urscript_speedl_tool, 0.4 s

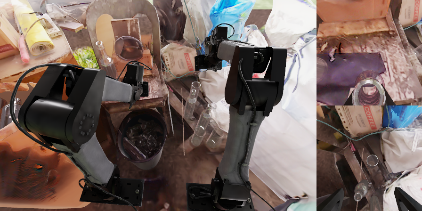R 223 489 612, -1 79 62, 100 0 2, 79. L -110 517 494, -2 67 75, 100 1 1, 28. Camera 576, -3 80 60, 100 3 0

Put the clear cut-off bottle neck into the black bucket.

speedl(in_tool([0.000, 0.000, 0.000, 0.00, 0.00, 0.00]), a=5) # right
rq_move(32) # right
speedl(in_tool([0.045, 0.020, -0.075, 0.01, -0.01, 0.01]), a=5) # left
rq_move(198) # left
